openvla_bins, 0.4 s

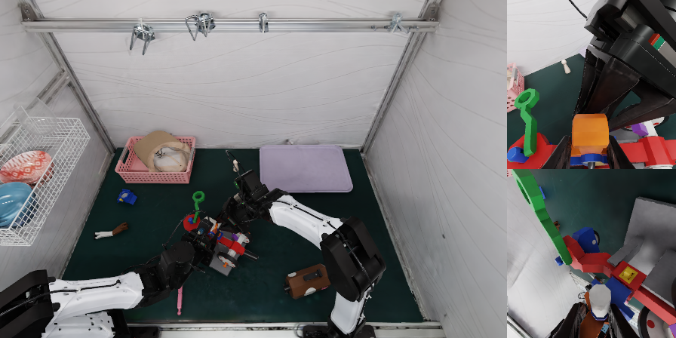R -108 170 836, -76 41 51, 61 72 33, 29. L -127 189 819, 40 -46 79, 86 48 -16, 32. Camera 900, 0 -65 -76

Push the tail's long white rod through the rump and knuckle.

147 123 112 140 121 121 83 110 137 116 116 122 127 91
